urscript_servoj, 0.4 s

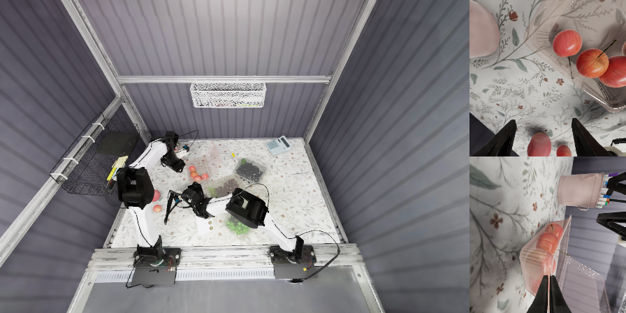R joints 65 137 86 24 45 -71, 352 176 60, 90 27 -34, 32 12 94, 4. L joints -6 117 102 -68 -4 29, 423 282 115, 13 6 -99, -55 -83 -12, 65. Camera -129 -41 889, 63 -1 -78, -2 -100 0
servoj([1.1329, 2.3883, 1.4940, 0.4197, 0.7833, -1.2428]) # right
rq_move(244) # right
servoj([-0.0965, 2.0435, 1.7869, -1.1896, -0.0622, 0.5081]) # left
rq_move(77) # left

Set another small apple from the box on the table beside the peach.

rq_move(255) # right
servoj([-0.1436, 2.2246, 2.0389, -1.2851, 0.0349, 0.6493]) # left
rq_move(110) # left
